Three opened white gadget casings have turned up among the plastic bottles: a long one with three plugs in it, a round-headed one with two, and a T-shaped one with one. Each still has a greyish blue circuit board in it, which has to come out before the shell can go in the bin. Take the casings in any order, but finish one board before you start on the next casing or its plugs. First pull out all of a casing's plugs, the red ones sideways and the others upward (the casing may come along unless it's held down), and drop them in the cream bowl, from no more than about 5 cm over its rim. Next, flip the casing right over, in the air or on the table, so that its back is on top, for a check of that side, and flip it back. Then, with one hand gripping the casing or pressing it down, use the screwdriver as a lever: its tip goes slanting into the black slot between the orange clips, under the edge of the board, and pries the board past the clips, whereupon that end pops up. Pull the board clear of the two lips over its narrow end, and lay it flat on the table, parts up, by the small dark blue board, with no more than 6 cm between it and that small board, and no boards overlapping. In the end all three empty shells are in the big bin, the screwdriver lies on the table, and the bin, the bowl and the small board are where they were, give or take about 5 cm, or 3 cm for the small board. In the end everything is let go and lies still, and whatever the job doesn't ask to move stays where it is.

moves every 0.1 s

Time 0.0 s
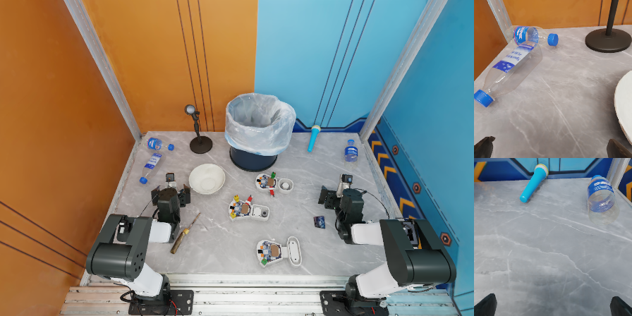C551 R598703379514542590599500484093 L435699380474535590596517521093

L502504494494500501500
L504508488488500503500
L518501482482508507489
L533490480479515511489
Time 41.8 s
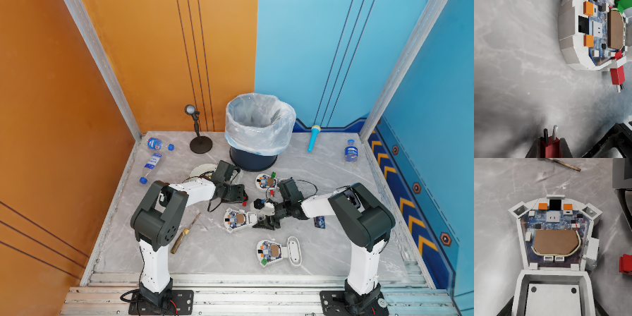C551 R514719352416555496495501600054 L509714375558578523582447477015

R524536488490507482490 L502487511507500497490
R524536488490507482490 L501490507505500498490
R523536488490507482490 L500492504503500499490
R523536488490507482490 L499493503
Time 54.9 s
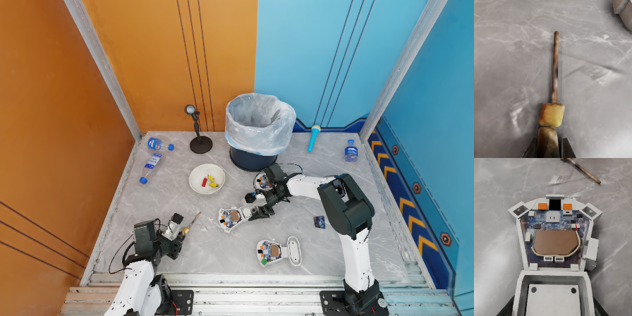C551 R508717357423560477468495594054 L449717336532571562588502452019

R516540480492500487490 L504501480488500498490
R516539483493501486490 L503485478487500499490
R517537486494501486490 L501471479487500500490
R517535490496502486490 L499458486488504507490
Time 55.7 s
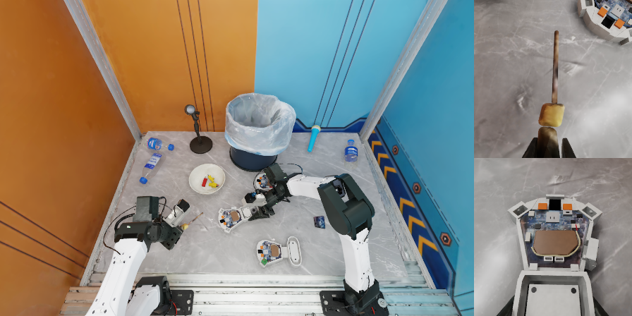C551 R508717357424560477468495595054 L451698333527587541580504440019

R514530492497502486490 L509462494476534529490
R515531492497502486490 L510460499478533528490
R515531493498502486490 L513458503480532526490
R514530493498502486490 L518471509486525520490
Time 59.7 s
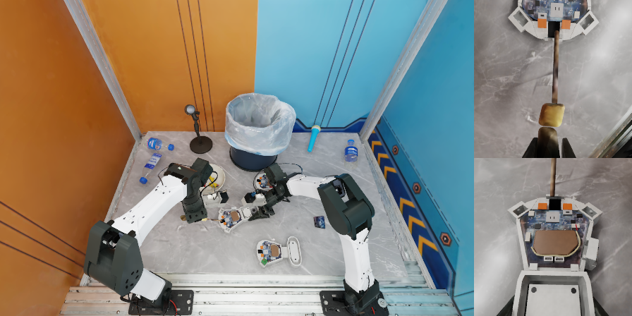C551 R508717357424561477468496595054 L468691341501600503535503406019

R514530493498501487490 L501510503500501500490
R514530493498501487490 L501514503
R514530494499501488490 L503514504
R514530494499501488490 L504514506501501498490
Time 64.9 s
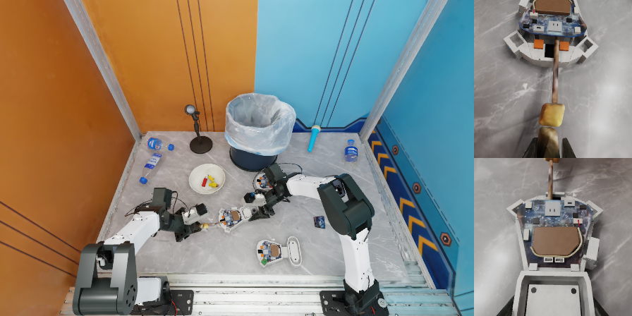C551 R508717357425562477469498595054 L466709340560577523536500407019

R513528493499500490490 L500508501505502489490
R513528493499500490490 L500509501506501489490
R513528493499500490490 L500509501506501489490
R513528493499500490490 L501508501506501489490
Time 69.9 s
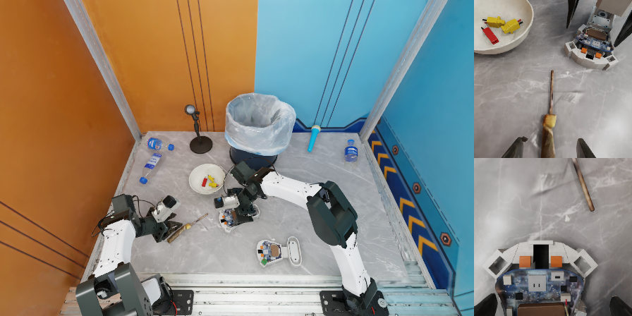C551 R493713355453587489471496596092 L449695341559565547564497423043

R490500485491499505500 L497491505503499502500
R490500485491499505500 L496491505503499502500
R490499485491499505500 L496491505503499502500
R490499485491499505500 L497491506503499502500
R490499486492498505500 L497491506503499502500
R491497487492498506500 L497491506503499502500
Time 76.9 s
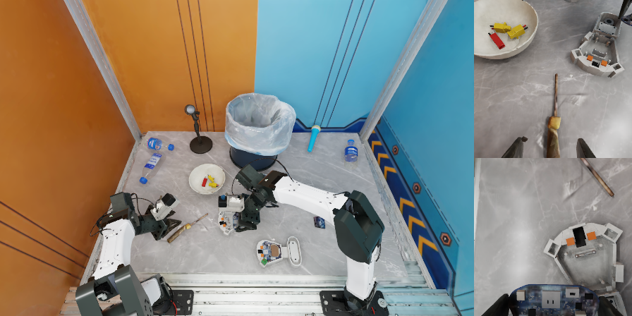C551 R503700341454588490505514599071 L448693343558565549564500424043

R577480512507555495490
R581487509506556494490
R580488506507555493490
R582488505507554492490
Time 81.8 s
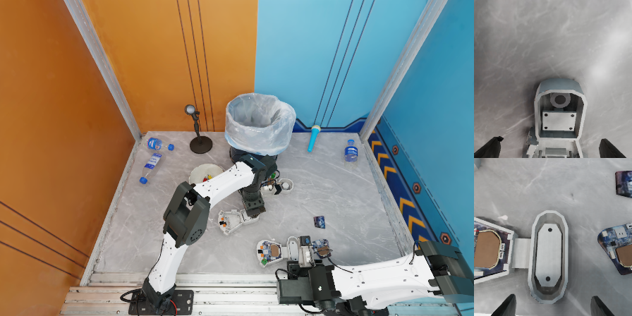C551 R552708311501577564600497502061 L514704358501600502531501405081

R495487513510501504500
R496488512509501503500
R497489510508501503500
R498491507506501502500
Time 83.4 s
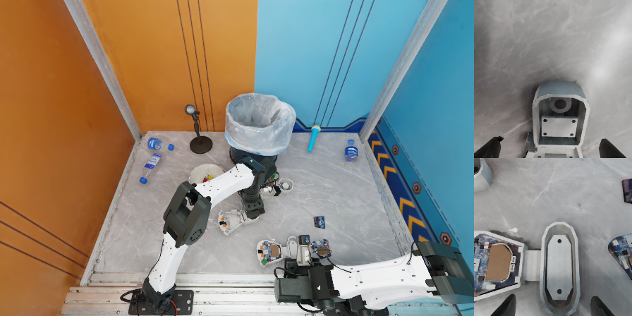C551 R550709313498573568600503500061 L513708357500600501531501405081

R492527509504501503500 L504529498502502498500
R494526509503500502500 L504525498502503498500
R496519507503500501500 L506517500502503498500
R498515506503499500500 L505514499
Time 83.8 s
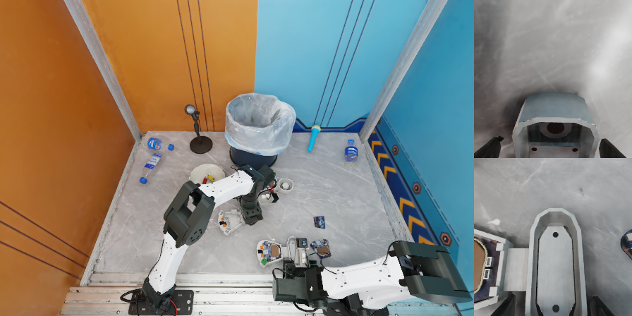C551 R551719315500573568600502499061 L512716355499600501531501405081

R499508505503499499460 L504508499501502499460
R501506504502500499460 L503505498501502500460
R501506501500500499460 L504502500501502499460
R502506500500500499460 L504502500501502499460
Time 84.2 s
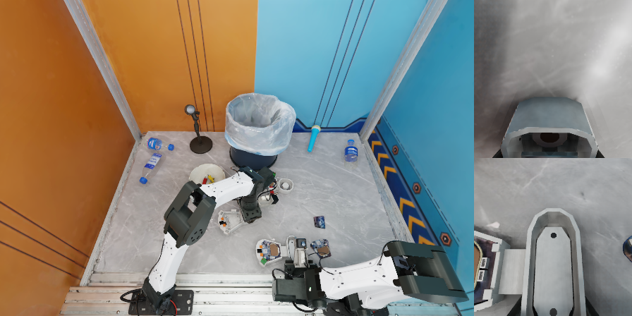C551 R551719316500571570600501500042 L512717355499600501530501405054

R502506500499500498460 L503502500501502499460
R503506499499500498460 L503502499501502499460
R503506499 L503502499
R503506499 L503502499
R503506499 L503502499
R503506499 L503502499
R503506499 L503502499
R503506499 L503502499
R503506499 L502502499
R503506499 L502502499
R503506499 L498495494498502502490
R503506499 L494488490496502504490
R505506499499500497490 L495470492497501503490
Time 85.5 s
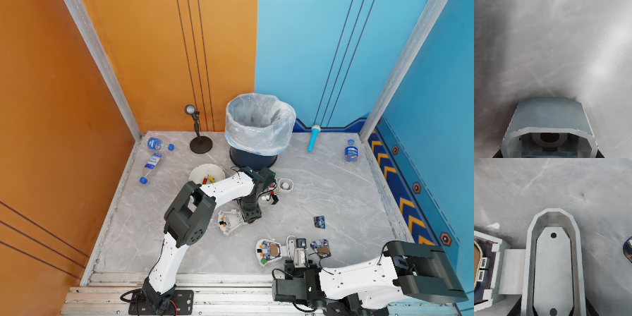C551 R551719316500571571600501500042 L512717354498600500530500405054

R507506499499500496490 L497452494498500502490
R512500499498500493490 L507432516508494492490
R516494498498500491490 L514419534517488483490
R518478498498500490490 L512403552527479471490
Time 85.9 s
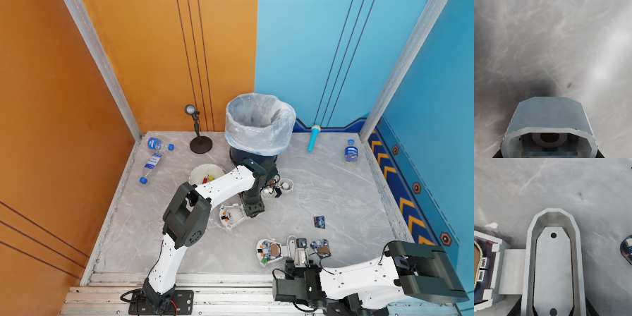C551 R552719316501571570600499499042 L515705357503600505533503406054

R518462499499500489490 L509387566535472462490
R503450501499498494490 L499375571539469457490
R487443504501497501490 L491373566539469456490
R469453515502496505490 L483376552536472457490
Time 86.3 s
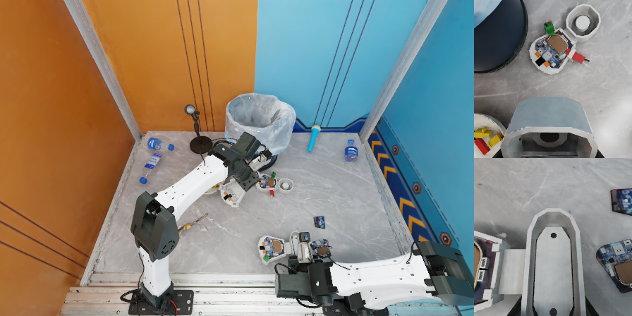C551 R551706316502573569600497501042 L512674374530586541561515423054

R457465524503496506490 L479376544535474458490
R447481535503497505490 L473371534536477458490
R438490541503497506490 L469363528538479458490
R434495545503497506490 L467356521542482458490
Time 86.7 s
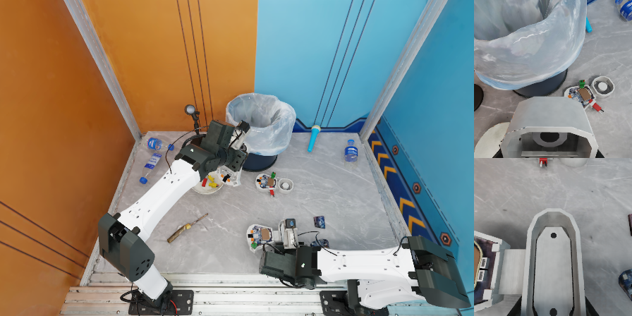C551 R541703326504573568600495500042 L503647383541560569582510443054

R434494546503498507490 L466350517545485459490
R433493547504498508490 L480356524548490462490
R433492548504499509490 L492362532550493465490
R439498543505500510490 L509384545547497471490
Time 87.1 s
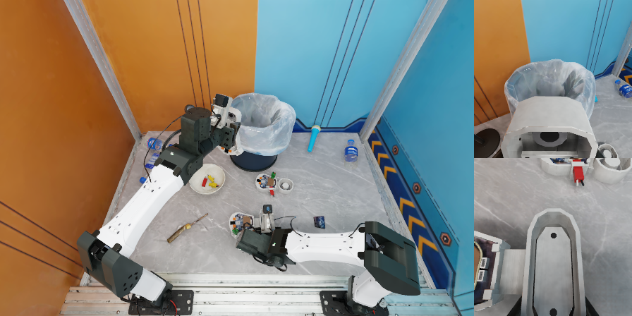C551 R527706337504573568600495499042 L497621389544525586589503454054

R445503537506500511490 L518402555543498475490
R461514525505500510490 L524426565535499481490
R473521516505500509490 L525440566529499484490
R483522510503500507490 L523448564524499486490
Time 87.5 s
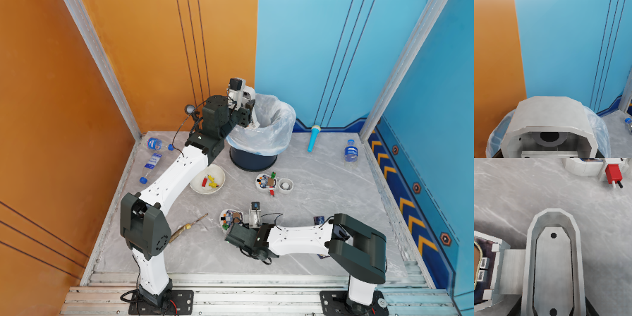C551 R517713344503573569600497499042 L509618412545504589589501455054

R491523505501499504490 L522453561522499488490
R500521500498498499490 L517462552517499490490
R506520496496497495490 L512472544513499493490
R513523491493496490490 L505482530509499495490
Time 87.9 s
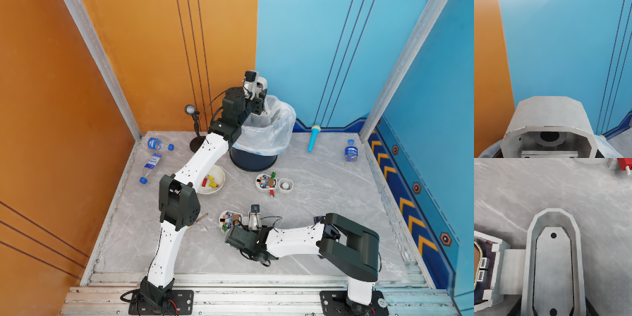C551 R516719345502572569600499499042 L521623434545497589589501455054

R519527487490495486490 L500488521506499496490
R520528486489495485490 L496495512503499497490
R522531485489495484490 L494496509503499498490
R521530485489495484490 L491492505504499497490
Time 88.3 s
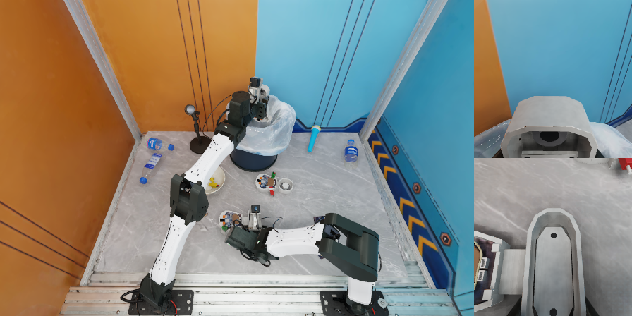C551 R516719345501572569600500498042 L525636441545505589589501455054

R521530486489495484490 L491488504505499497490
R521530485489495484490 L490481503506499496490
R522529485489495484490 L490470502509499495490
R522529485489495484490 L490464502510499494490
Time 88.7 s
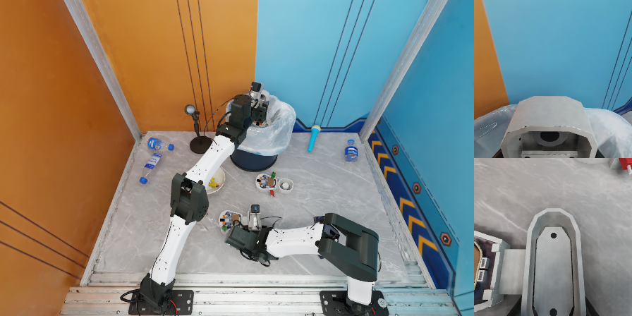C551 R516719345501572569600500498042 L525642442545510589589501455054

R522529485489495484490 L490463502510499494490
R522529485489495484490 L490463502510499494490
R522529485489495484490 L490463502511499494490
R522529485489495484490 L489460501511499494490
R522529485489495484490 L489459501511499493490
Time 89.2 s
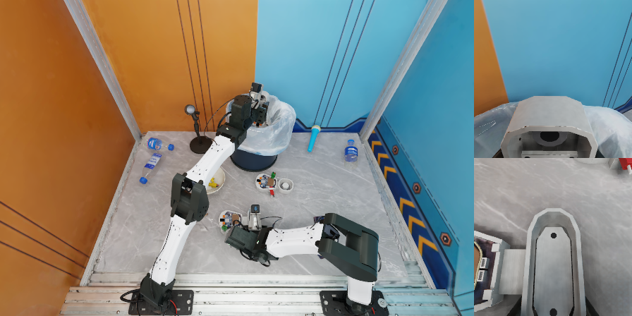C551 R516719345501572569600500498042 L525643442545511589589501455054

R522529485489495484490 L489459501511499493490
R522529485489495484490 L489459501511499493490
R522529485489495484490 L489459501511499494490
R522529485489495484490 L489459501511499494490
R522529485489495484490 L491460500511499494490
R522529485489495484490 L493460499511500494490
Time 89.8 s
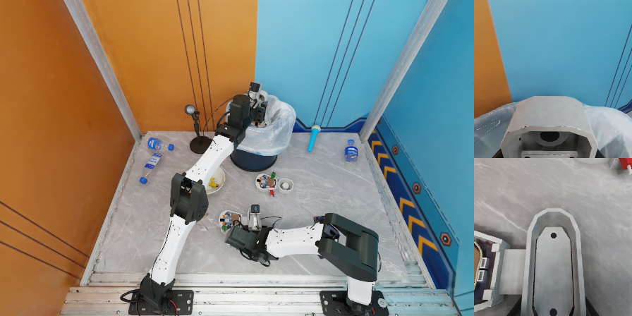C551 R516719345501572569600500498042 L524643442544511589590501456054

R522529485489495484490 L494460498511500494490
R522529485489495484490 L495460498511500494490
R522529485489495484490 L495460498511500494490
R522529485489495484490 L495460498511500494490
R522529485489495484490 L495459498511500494490
R522529485489495484490 L495460498511500494490
R522529485489495484490 L495461498511500494490
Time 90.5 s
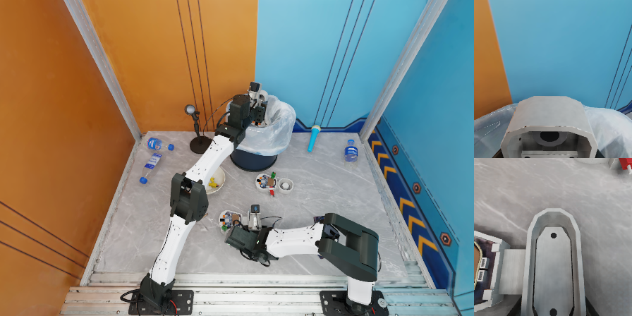C551 R516719345501572569600500498042 L524642442544510589590501456054

R522529485489495484490 L495462498510500494490
R522529485489495484490 L495463498510500494490
R522529485489495484490 L495464498509500495490
R522529485489495484490 L495464498510500495490
R522529485489495484490 L495464498510500495490
R522529485489495484490 L495464498509500495490
R522529485489495484490 L495465498509500495490
R522529485489495484490 L495465498509500495490
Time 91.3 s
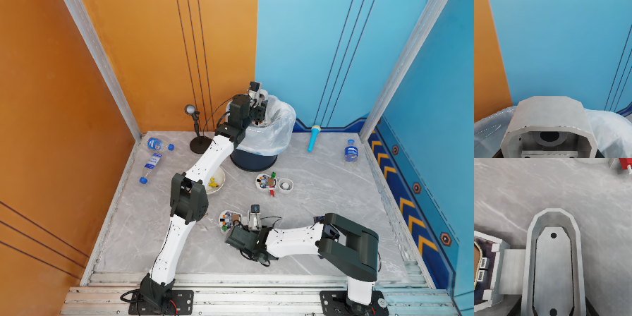C551 R516719345501572569600500498042 L524642443544509589590501456054

R522529485489495484490 L495465498509500495526
R522529485489495484490 L495465498509500495526
R522529485489495484490 L495465498509500495523
R522529485489495484490 L495471498507500496500
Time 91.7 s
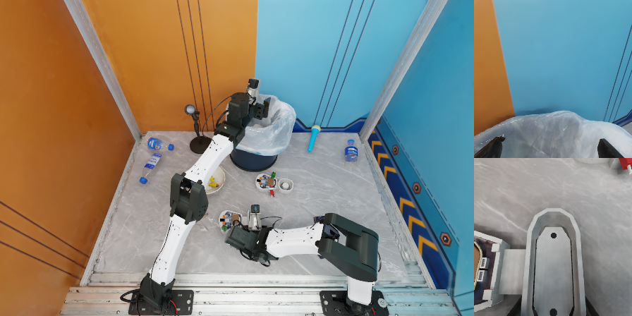C551 R516719345501572569600500498042 L523636443544503590590501456078

R522529485489495484490 L496482498504500498500
R522529485489495484490 L498492498
R522529485489495484490 L500494497
R522529485489495484490 L500494497501501500500
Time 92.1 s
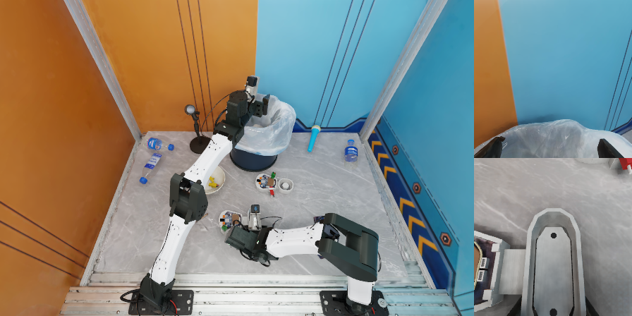C551 R516719345501572569600500498042 L522634443543500590590501457078

R522529485489495484490 L498492492
R522529485489495484490 L496491488
R522529485489495484490 L487491471496501502500
R522529485489495484490 L479484455494500503500
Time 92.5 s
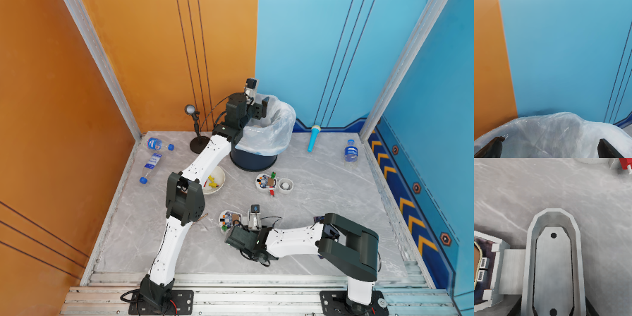C551 R516719345501572569600500498042 L521636439544504590590501456078

R522529485489495484490 L469481436490500505500
R522529485489495484490 L465477427489500505500
R522529485489495484490 L461500420479500511500
R522529485489495484490 L460532418468500516500
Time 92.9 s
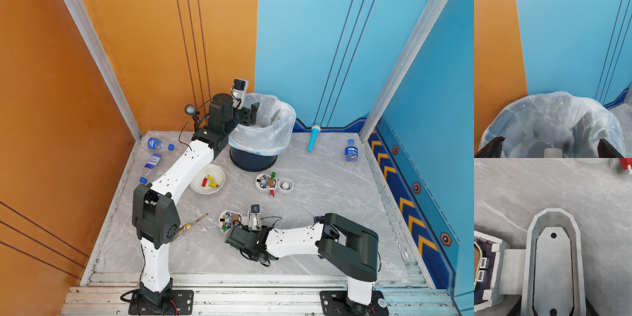C551 R516719345501572569600500498042 L509625417543513589590501456078

R522529485489495484490 L458565415455500522500
R522529485489495484490 L455589410446499526500
R522529485489495484490 L454592411444493522462
R522529485489495484490 L452587410446488518462
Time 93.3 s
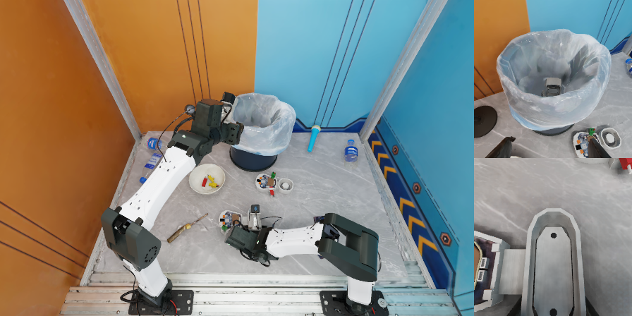C551 R516719345501572569600500498042 L498635395537551578591498458052

R522529485489495484490 L460580416449476508478
R522529485489495484490 L467574422453466501500
R522529485489495484490 L479576426454459497500
R522529485489495484490 L485578428454455495500
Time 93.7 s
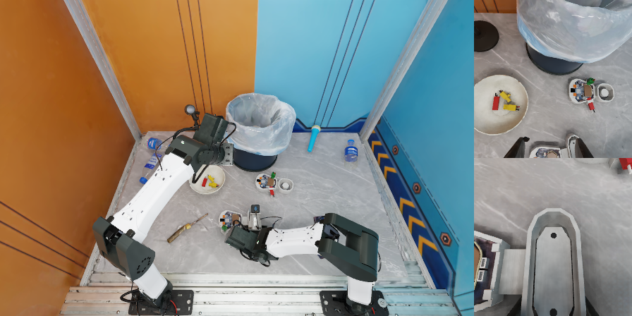C551 R516719345501572569600500498042 L492651377522578559598482488041

R522529485489495484490 L486578429453454495500
R522529485489495484490 L487578430453454495500
R522529485489495484490 L489579431452455496500
R522529485489495484490 L493581430450457496500
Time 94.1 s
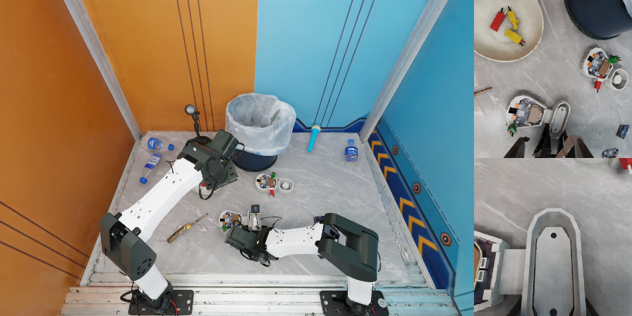C551 R516719345501572569600500498042 L491666365514591538591473530041

R522529485489495484490 L494579433452460497500
R522529485489495484490 L493576434454464498500
R522529485489495484490 L491569445463473500500
R522529485489495484490 L490563456471482502500
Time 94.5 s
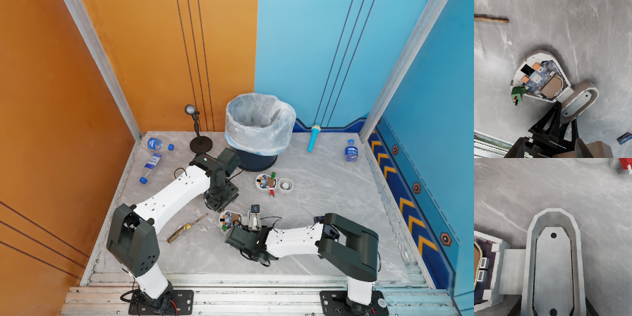C551 R516719345501572569600500498042 L491688350515599506571485569041

R522529485489495484490 L490554467480491505500
R522529485489495484490 L488548474485496507500
R522529485489495484490 L485538474487499509500
R522529485489495484490 L483531472486500510500
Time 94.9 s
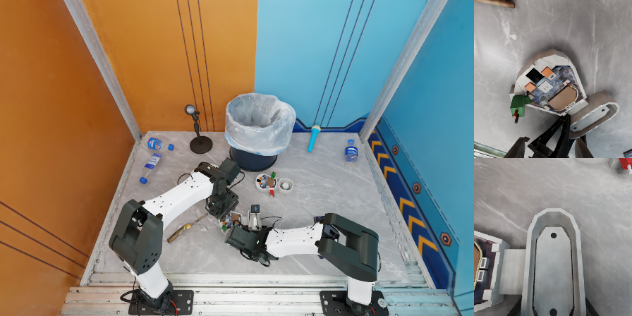C551 R516719345501572569600500498042 L491698349516599501567488573041

R522529485489495484490 L483524471486500510500
R522529485489495484490 L483520471486500510500
R522529485489495484490 L482519471486500510500
R522529485489495484490 L482518471486500510500
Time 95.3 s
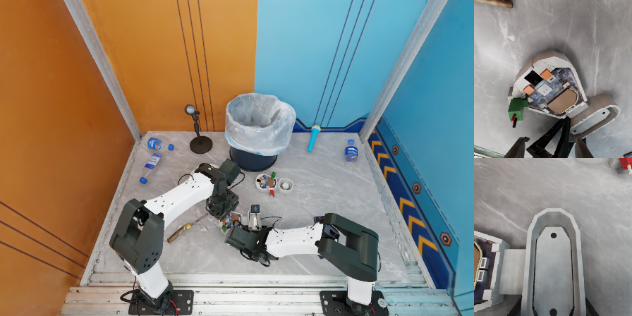C551 R516719345501572569600500498042 L491699349516599502567488573041

R522529485489495484490 L482518470486501510500
R522529485489495484490 L482518470486501510500
R522529485489495484490 L482518470486501510500
R522529485489495484490 L482518470486501510500
R522529485489495484490 L482518470486501510500
R522529485489495484490 L483516473487500509500
R522529485489495484490 L485510478490500507500
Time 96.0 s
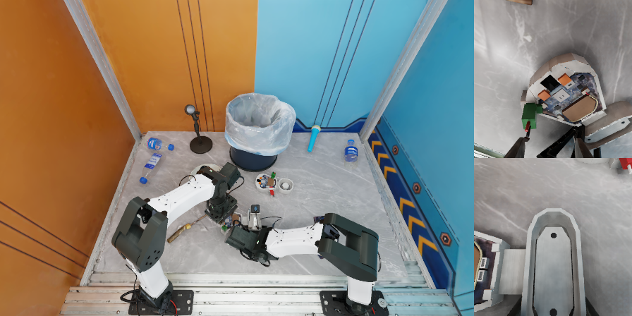C551 R516719345501572569600500498042 L489703346512599496567495574041

R522529485489495484490 L489503484493500505500
R522529485489495484490 L492501488494500504500
R522529485489495484490 L492500489495500504500
R522529485489495484490 L493500489495500504500
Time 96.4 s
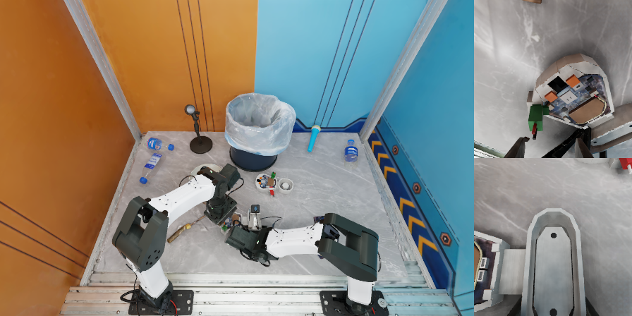C551 R516719345501572569600500498042 L488703345511599494568497574041

R522529485489495484490 L493500489495500503500
R522529485489495484490 L493500490495500503500
R522529485489495484490 L493500490495500503500
R522529485489495484490 L494500489495500503500
R522529485489495484490 L494500489495500503500
R522529485489495484490 L494500489495500503500
R522529485489495484490 L493500489495500503500
R522529485489495484490 L493500489495500503500
R522529485489495484490 L494500491496500503500
R522529485489495484490 L495500492496500503500
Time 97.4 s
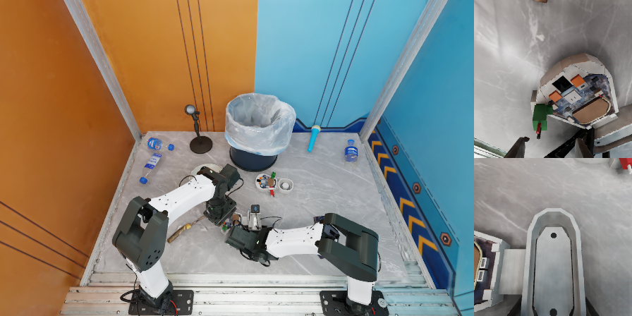C551 R516719345501572569600500498042 L488703344510599493568498574041

R522529485489495484490 L496500492497500502500
R522529485489495484490 L495500493497500502500
R522529485489495484490 L495499493497500502500
R522529485489495484490 L495499493497500502500
R522529485489495484490 L495498492497500502500
R522529485489495484490 L494497491497499502500
R522529485489495484490 L496499491498499502500
R522529485489495484490 L497501492499499501500
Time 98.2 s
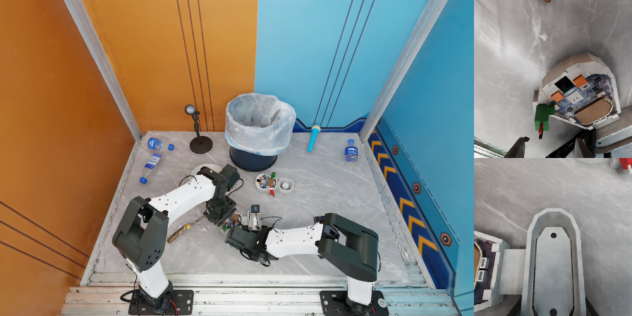C551 R516719345501572569600500498042 L488704344510599492567499574041

R522529485489495484490 L500507494
R522529485489495484490 L503512497
R522529485489495484490 L505514498
R522529485489495484490 L504517497
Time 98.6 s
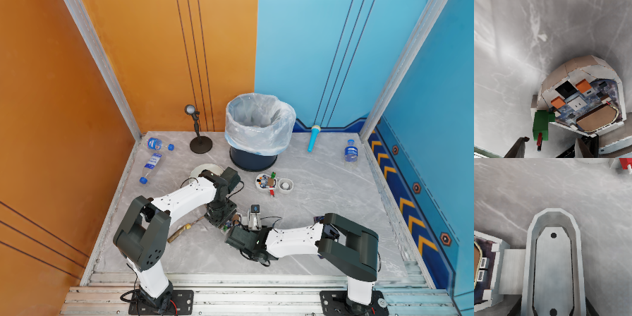C551 R516719345501572569600500498042 L488707343510599493567499574041

R522529485489495484490 L501514495498500502460
R522529485489495484490 L499509494498500502460
R521529485489495484490 L500504496498500501481
R521529485489495484490 L501503497499500501489
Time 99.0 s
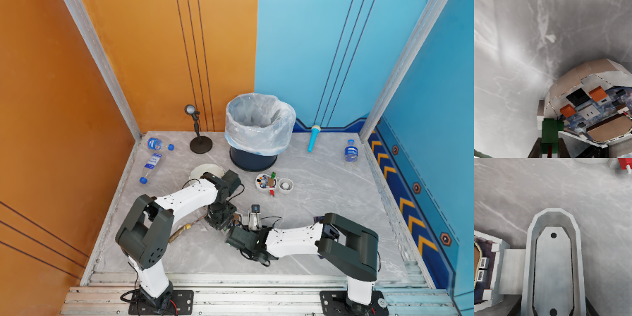C551 R516719345501572569600500498042 L488709342508599490567501575012

R521529485489495484490 L501503497499500501489
R521529485489495484490 L501503498499500500489
R521529485489495484490 L502503498
R521529485489495484490 L502503498
R521529485489495484490 L502503498
R521529485489495484490 L501503498
R521529484489495484490 L501503498
R521529484489495484490 L501503497
R521529485489495484490 L501503497
R521529485489495484490 L501503497
R521529485489495484490 L501503497
R521529485489495484490 L501503497
R521529485489495484490 L501503497
R521529485489495484490 L501500496
R521529485489495484490 L500497495498501501490
R521529485489495484490 L500490494
R521529485489495484490 L501483495499501500490
R521529485489495484490 L501475494
R521529485489495484490 L500467493498500500490
R521529485489495484490 L497457492497502501490
R521529484489495484490 L494452490497503501490
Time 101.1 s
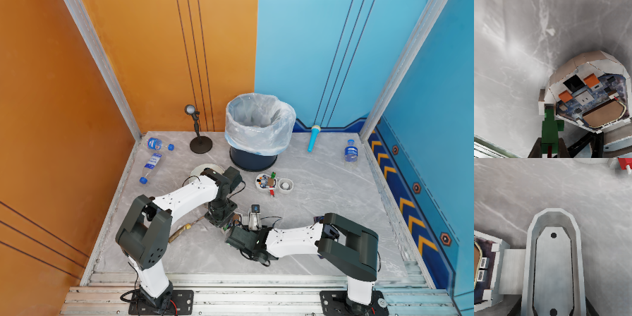C551 R516719345501572570600500498042 L488704342508599489567503575012

R521529484489495484490 L491450499501510501490
R521529485489495484490 L487451507504517501490
R521529485489495484490 L481459532510529500490
R521529485489495484490 L475467552515538500490
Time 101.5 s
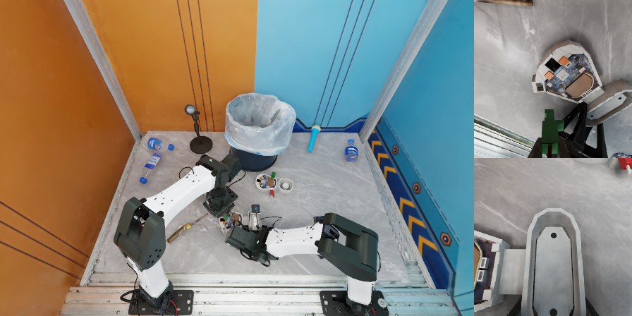C551 R516719345501572570600500498042 L488691348510599494577496563012

R521529484489495484490 L468477569519542501490
R521529485489495484490 L466486575520546502490
R521529485489495484490 L467488576520545502490
R521529484489495484490 L469486578521543501490
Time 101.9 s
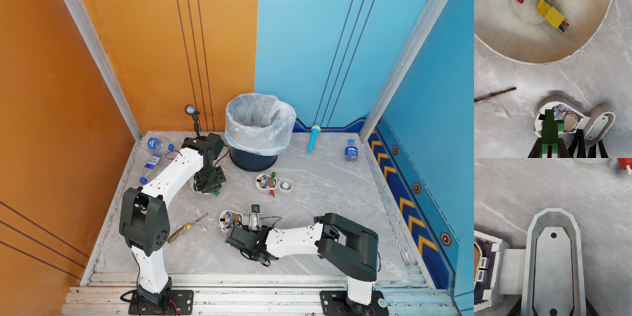C551 R516719345501572570600500498042 L480688368511599505593488535012

R521529484489495484490 L472491573519534501490
R521529485489495484490 L475496567516525500490
R521529485489495484490 L480505551510515501490
R521529484489495484490 L484510541506507500490
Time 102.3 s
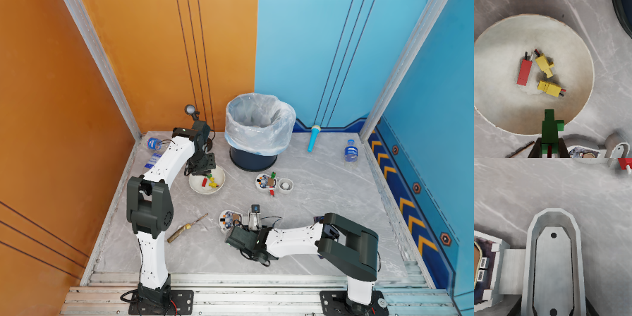C551 R516719345501572570600500498042 L471691389513598515598486510012

R521528485489495484490 L490506526504504500490
R520528485489495485490 L493500517504502500490
R517525488491496487490 L496493511504502500529
R515521490493497489490 L497489508504502499529
